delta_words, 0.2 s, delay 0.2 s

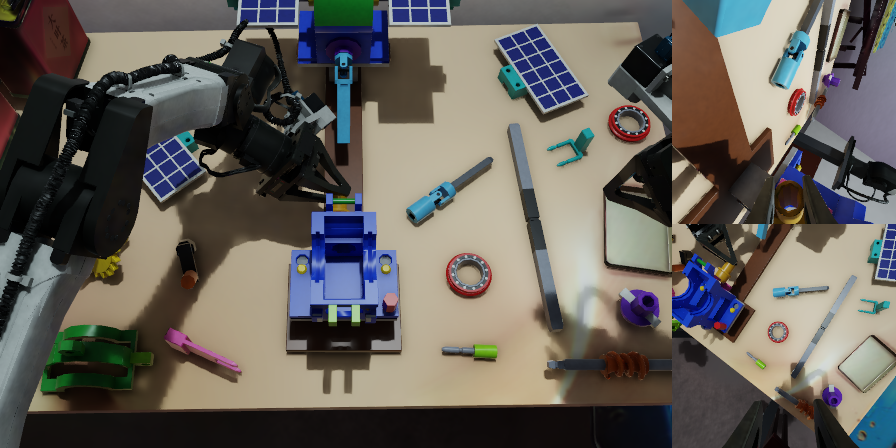R 270 550 292, -38 88 29, 80 16 58, 36. L -6 768 394, 81 50 -29, 53 -85 2, 21. Camera 856, -1 91 41, 100 1 0

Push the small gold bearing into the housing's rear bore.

R right 0 tipaway 0 close 1 L right 5 up 10 away 3 tipaway 1 tipright 2 close 21
